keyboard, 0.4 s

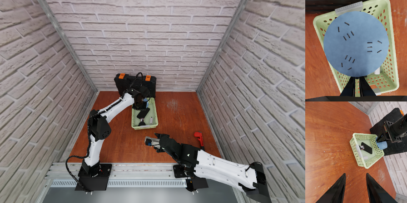R 20 631 212, -54 58 61, 26 -57 78, 43. L -89 662 454, 4 96 26, 99 -1 -13, 9. Camera 800, 1 78 63, 100 -1 0

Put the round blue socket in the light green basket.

L> d4 f10 w8 q1 x9
